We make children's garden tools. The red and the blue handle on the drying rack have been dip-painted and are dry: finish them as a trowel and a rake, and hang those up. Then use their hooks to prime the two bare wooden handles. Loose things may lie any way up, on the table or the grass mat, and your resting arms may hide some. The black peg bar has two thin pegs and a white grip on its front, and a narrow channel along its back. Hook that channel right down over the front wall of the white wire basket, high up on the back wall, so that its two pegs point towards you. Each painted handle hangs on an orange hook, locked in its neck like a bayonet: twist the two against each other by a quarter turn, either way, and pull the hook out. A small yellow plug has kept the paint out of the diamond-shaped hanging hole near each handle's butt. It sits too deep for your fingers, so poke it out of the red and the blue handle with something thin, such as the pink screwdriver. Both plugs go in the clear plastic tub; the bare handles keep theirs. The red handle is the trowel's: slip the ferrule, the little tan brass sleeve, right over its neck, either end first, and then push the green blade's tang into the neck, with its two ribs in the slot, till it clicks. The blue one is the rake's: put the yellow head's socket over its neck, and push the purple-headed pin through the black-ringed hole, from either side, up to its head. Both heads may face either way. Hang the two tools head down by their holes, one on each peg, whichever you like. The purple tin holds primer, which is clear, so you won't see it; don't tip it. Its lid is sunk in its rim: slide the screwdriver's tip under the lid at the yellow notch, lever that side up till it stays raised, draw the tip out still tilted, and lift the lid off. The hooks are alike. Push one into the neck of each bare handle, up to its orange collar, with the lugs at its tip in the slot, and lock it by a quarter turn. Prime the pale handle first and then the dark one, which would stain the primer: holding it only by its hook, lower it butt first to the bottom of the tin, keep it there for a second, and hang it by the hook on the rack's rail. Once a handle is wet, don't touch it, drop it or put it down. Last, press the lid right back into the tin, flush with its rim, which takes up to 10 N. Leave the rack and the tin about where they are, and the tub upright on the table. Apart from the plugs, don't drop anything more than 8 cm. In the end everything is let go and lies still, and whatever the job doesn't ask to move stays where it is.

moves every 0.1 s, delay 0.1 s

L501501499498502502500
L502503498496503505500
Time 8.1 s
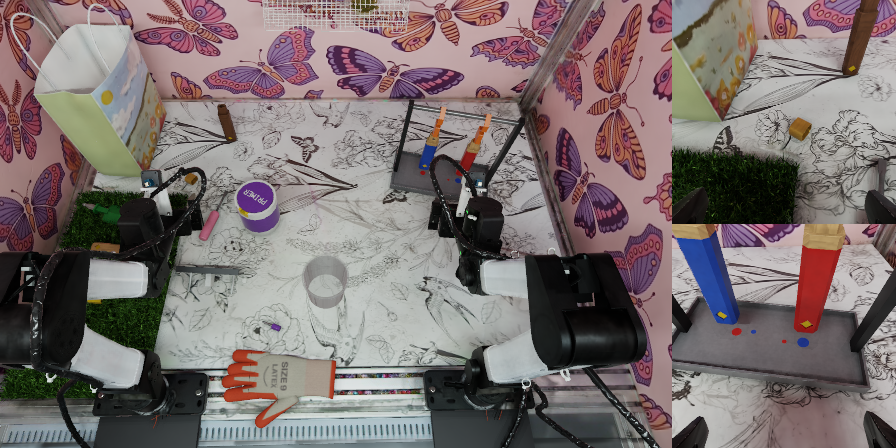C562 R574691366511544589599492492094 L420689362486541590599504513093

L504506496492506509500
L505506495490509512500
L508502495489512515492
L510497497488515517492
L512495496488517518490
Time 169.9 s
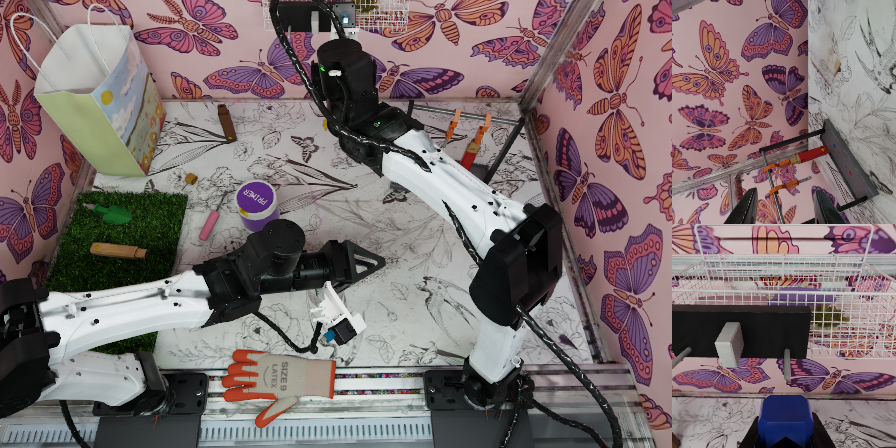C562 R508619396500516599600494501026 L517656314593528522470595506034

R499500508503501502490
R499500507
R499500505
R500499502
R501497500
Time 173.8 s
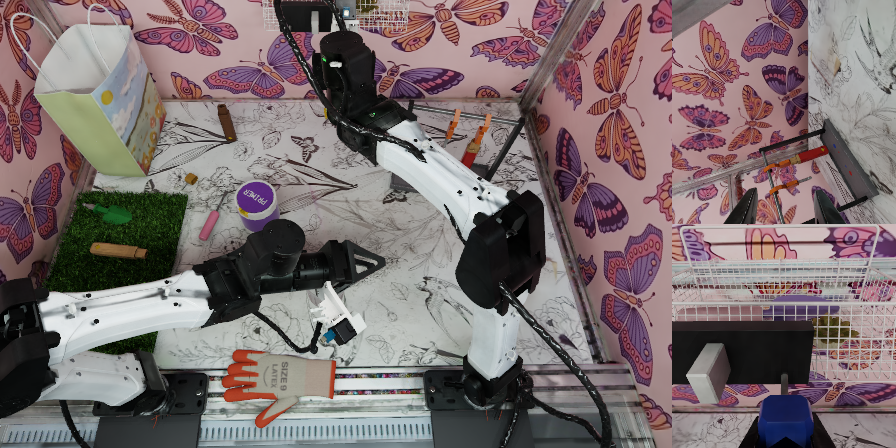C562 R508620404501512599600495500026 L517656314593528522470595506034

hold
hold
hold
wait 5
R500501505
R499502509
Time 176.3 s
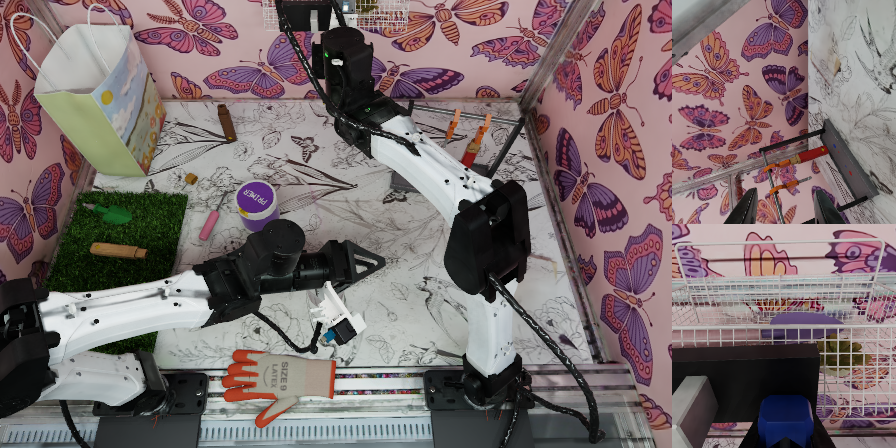C562 R508621412501505600600496499026 L517656314593528522470595506034

R500502499
hold
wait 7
R500500500499500500520
R501500500499500500520
R501499500499500500518
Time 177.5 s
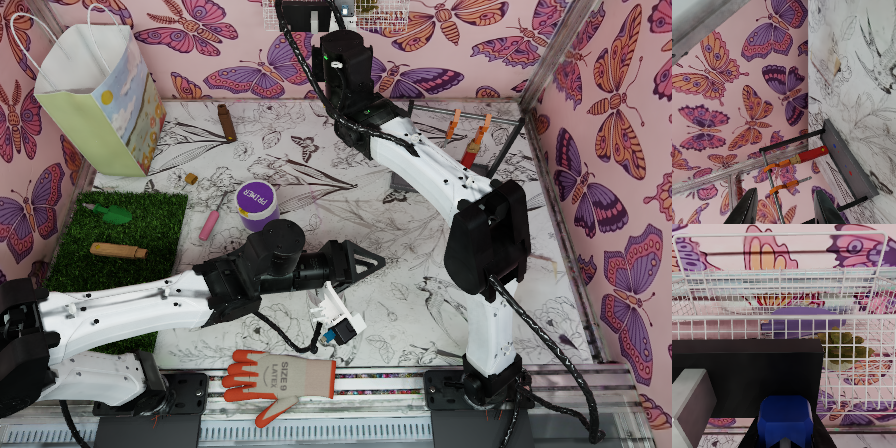C562 R508622412501506600600496499043 L517656314593528522470595506034

R500499500
R500500499
hold
R500498500
R500497500
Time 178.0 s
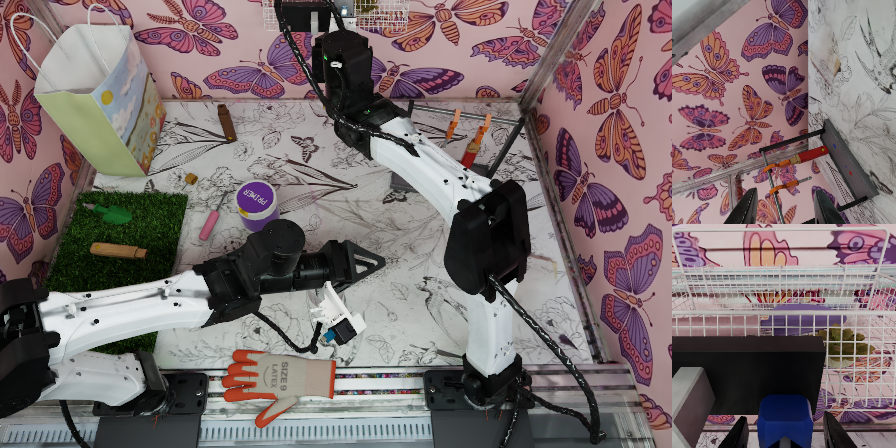C562 R508622411501507600600495499044 L517656314593528522470595506034

R500496500
R500496500
R500497500
R500498500
hold
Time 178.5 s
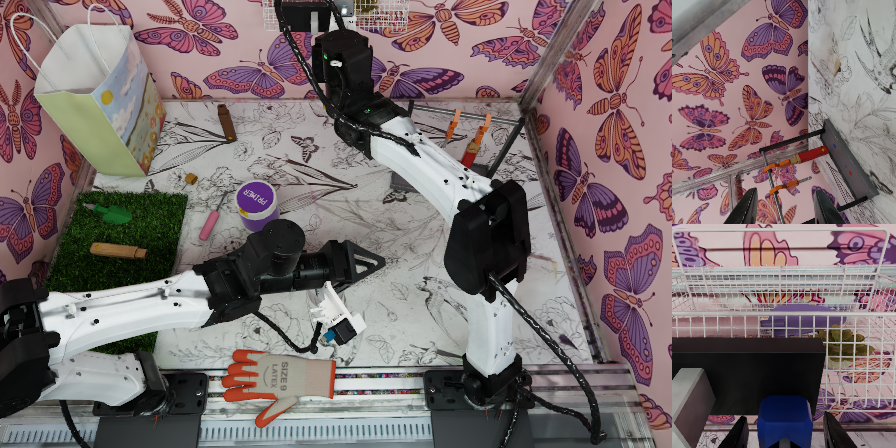C562 R508622411501507600600495499044 L517656314593528522470595506034

R500498500
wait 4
R499499495
R498498490501500501500
R499497479
R503496471
R506497463
R509496462503502502500
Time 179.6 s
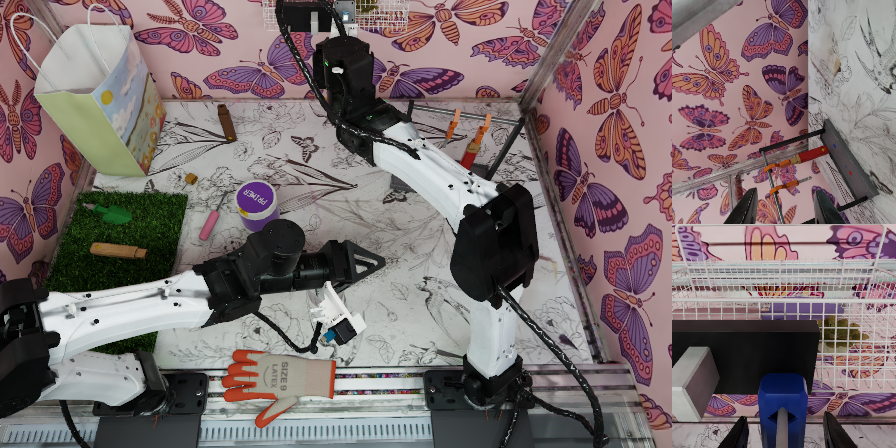C562 R508622405500508600600495501044 L517656314593528522470595506034

R522507470502505502500
R530516479502507501500
R531520486501507500500
R533523488501507500500
R537522489501508501500
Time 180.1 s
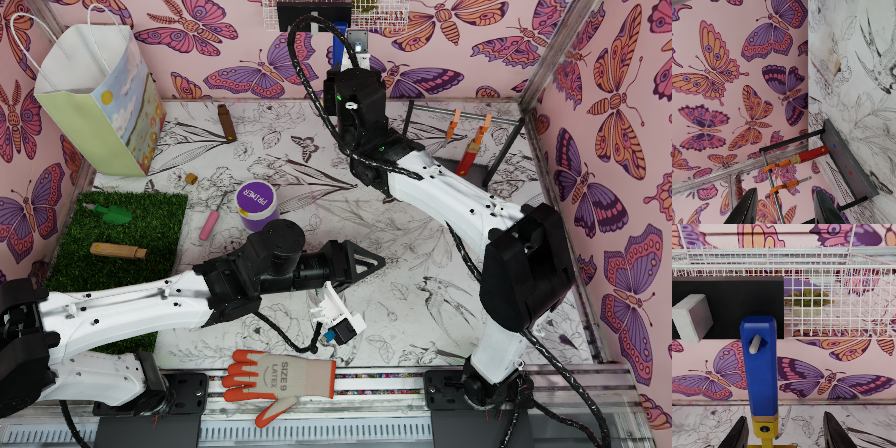C562 R515629396502509600600494498044 L517656314593528522470595506034

R541521487502508501500
R541519487503508501496
R541519486503507501500
R541520487503507501500
R530513490503505501500
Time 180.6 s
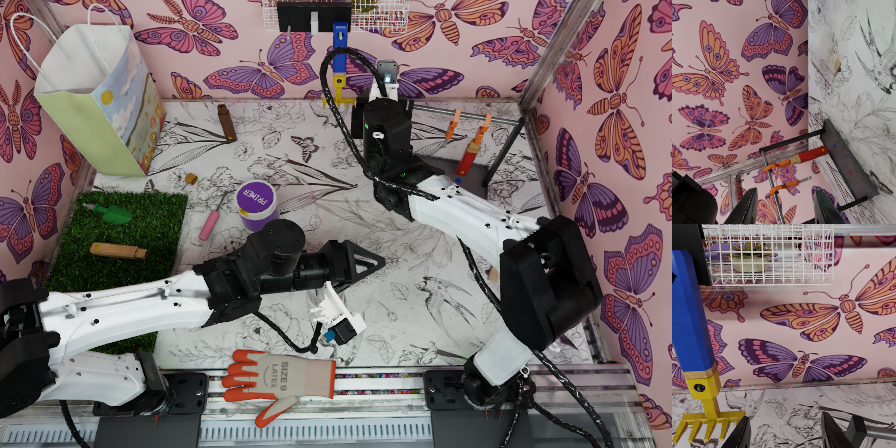C562 R530639391510510599599494490041 L517656314593528522470595506034

R529513490503505501500
R530515488503504501500
R536522485502504501500
R528516489502503500500
R526515490502502501500
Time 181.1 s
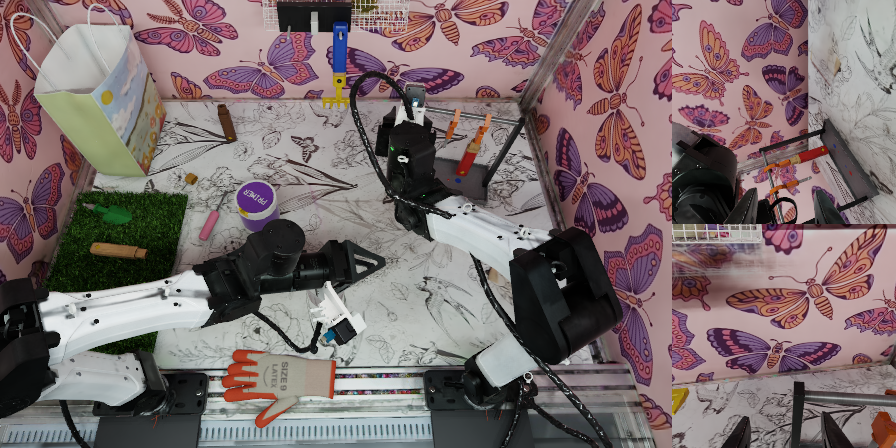C562 R543647387518509598598494483041 L517656314593528522470595506034

R526515489
R533522485
R538524486
R537522488
R534520489502498501500
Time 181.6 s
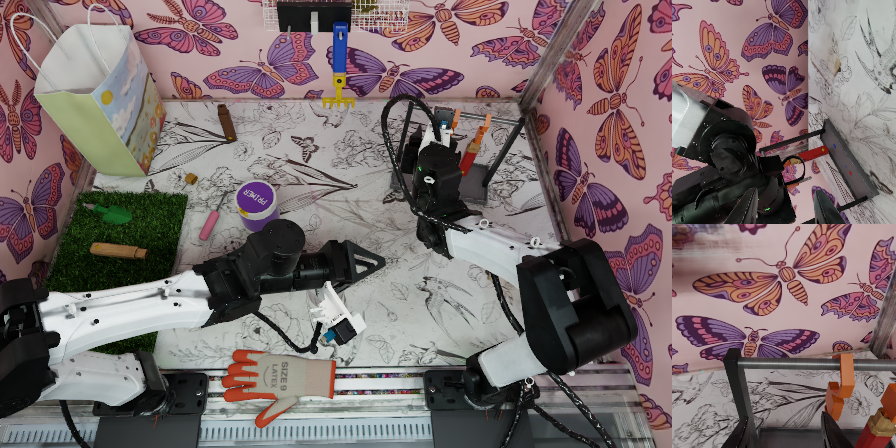C562 R556655382520510597598495480041 L517656314593528522470595506034

R534517491
R532514494502498500500
R529512496
R518508496501497499500
R514509497500497498500
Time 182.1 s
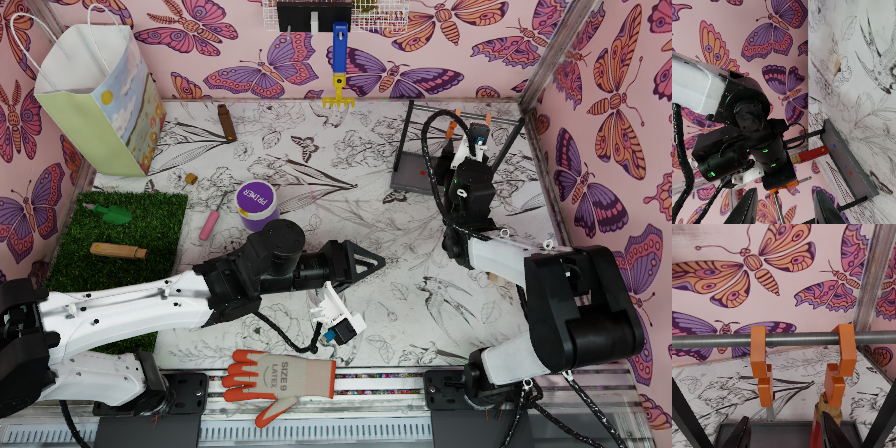C562 R571660381522509597598498478041 L517656314593528522470595506034

R513510498499498498500
R513511498
R513513498
R509515498498499497500
R506516497497499497500
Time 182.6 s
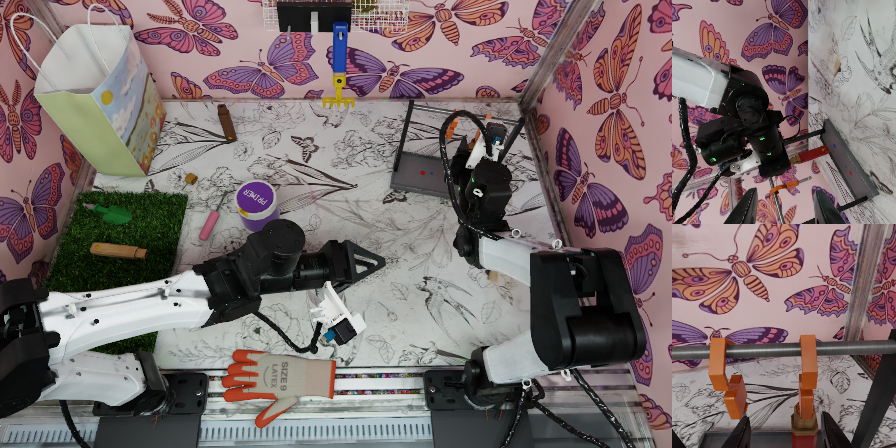C562 R577659381522507597598498478041 L517656314593528522470595506034

R505517497497500497500
R507516497497500498500
R508516497497500498500
R509516497497500498500
R505516497497500498500
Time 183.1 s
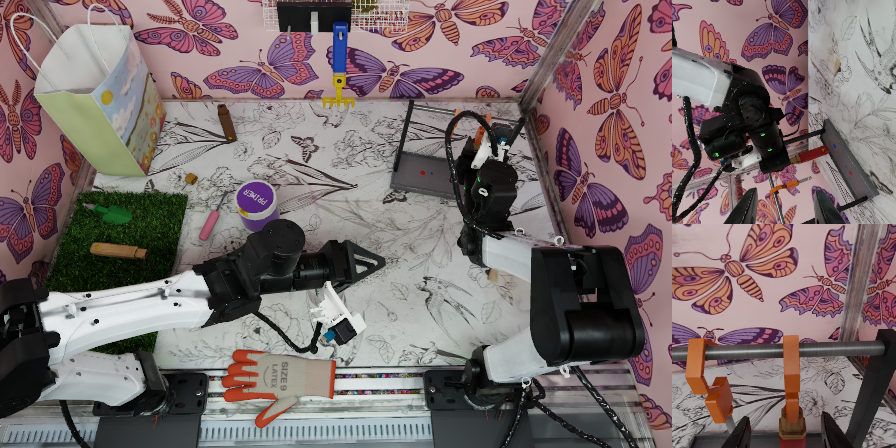C562 R579660382523507597597498477041 L517656314593528522470595506034

R501516496497499498500
R499515496497499498500
R499514496497499498500
R500514496497499498500
R500515496496500498500
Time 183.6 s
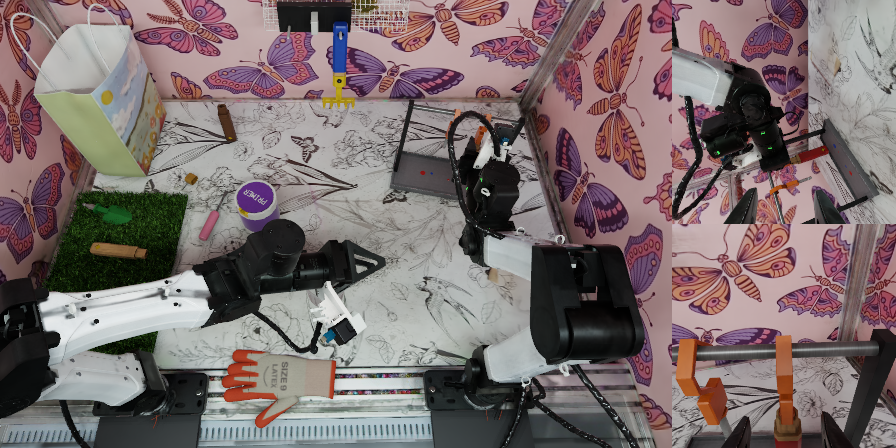C562 R580661382523507597597498478041 L517656314593528522470595506034

R500513496497500498500
R500508498
R500503499
hold
hold
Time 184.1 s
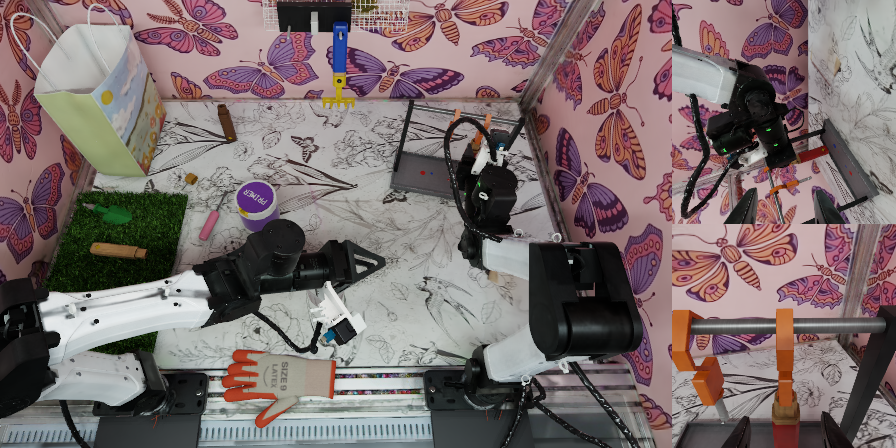C562 R580664381522510597597495478041 L517656314593528522470595506034

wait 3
R501500504
R501501509500499500500
R502501516
R503498522
R502492524
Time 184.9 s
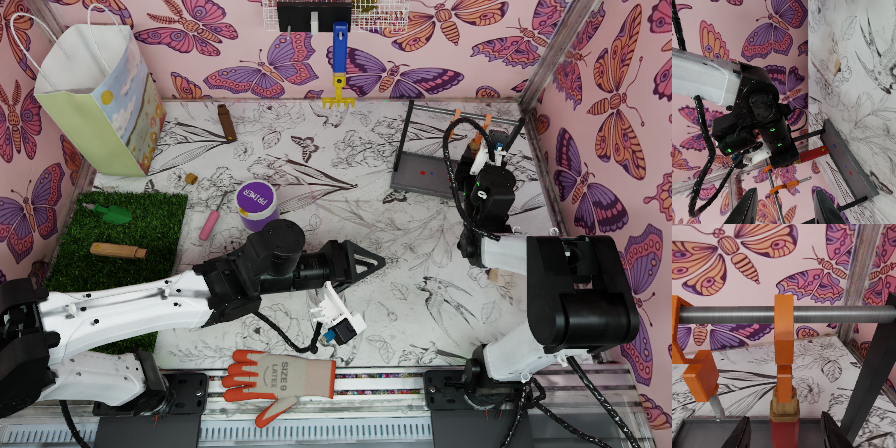C562 R581667384523512597597495478041 L517656314593528522470595506034

R500490517
R500491514
R501492513
R502492515
R501492515
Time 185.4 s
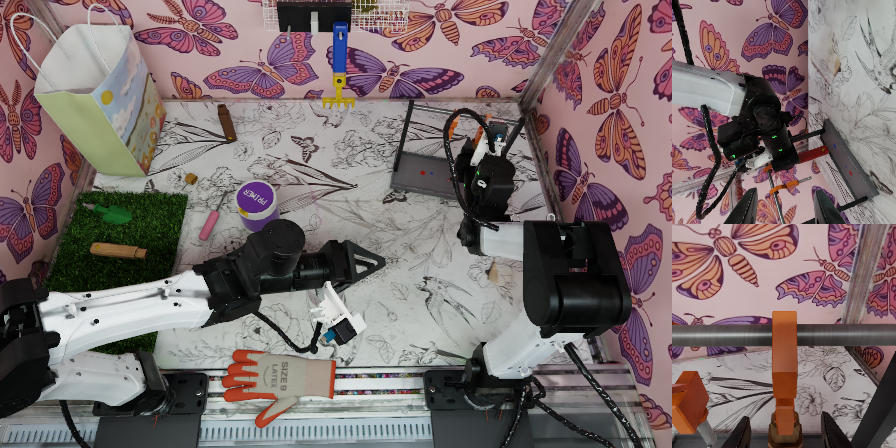C562 R582667388523511597597495478041 L517656314593528522470595506034

R501492514
R501493514
R501493512
R500494510
R499493507
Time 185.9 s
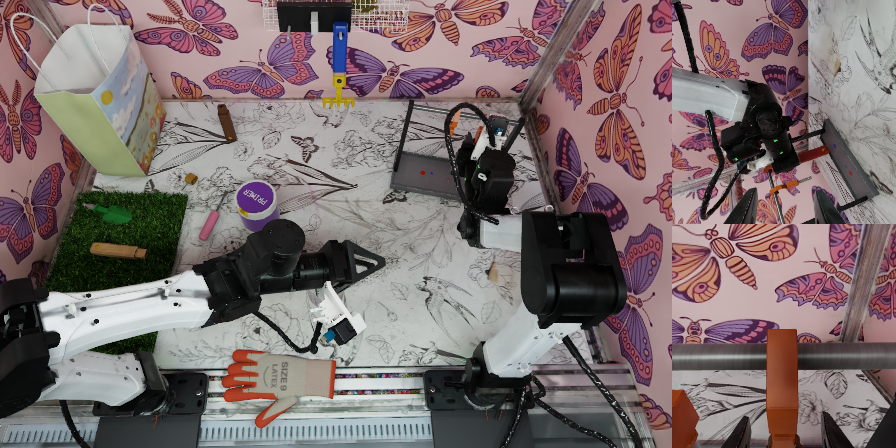C562 R582667391523511597597495478041 L517656314593528522470595506034

R499493506
R499493506
R499493506
R500494504
R500497502
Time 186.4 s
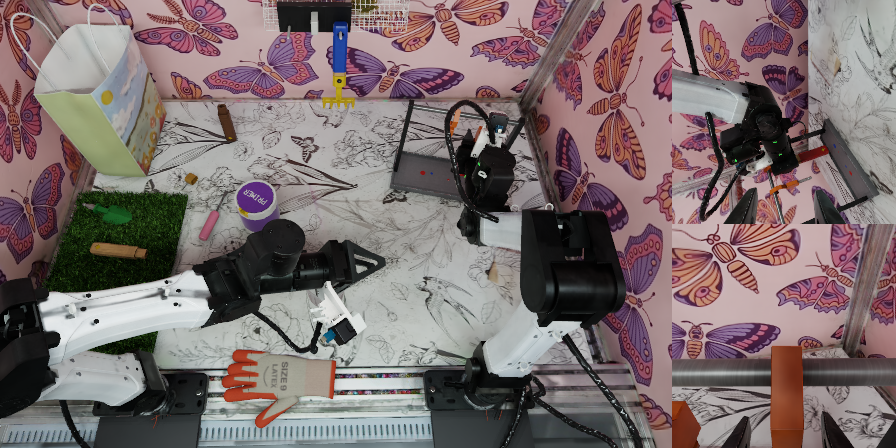C562 R582666393522509597598495479041 L517656314593528522470595506034

hold
hold
R500500500499501500460
R500500500499501500460
R500501500499501500481
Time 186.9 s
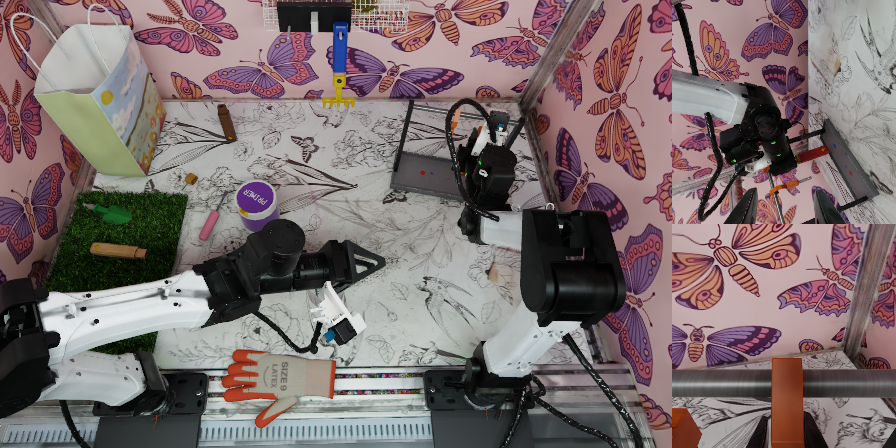C562 R582665393522509597598496479009 L517656314593528522470595506034

R501501500499501500492
R501501500499501500492
R501502500499500500492
R500502499
R500502499
R499502499
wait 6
R500500499498500500492
R500499499497500500492
R500493499
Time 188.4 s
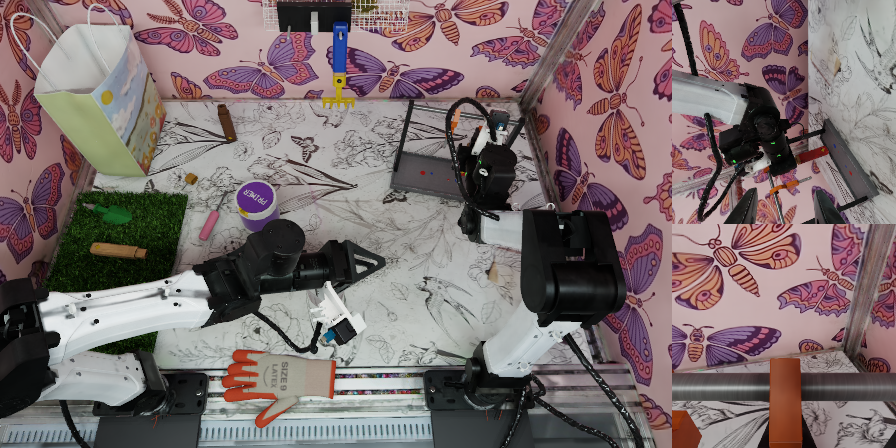C562 R582665393522510597598495479009 L517656314593528522470595506034

R499487499
R498483498501500500492
R498478499504500500492
R499478500505500500492
R500478501506500500492
